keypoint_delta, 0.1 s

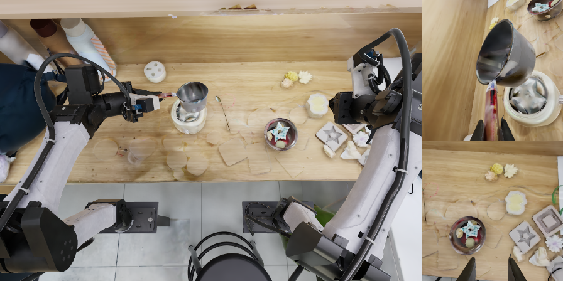R 300 521 280, -4 81 58, 100 0 7, 29. L -153 585 338, 80 43 42, 8 61 -79, 13. Camera 796, -1 94 34, 100 1 0

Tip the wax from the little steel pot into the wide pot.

R500500500496500500505500501 L478520511509472509514482484
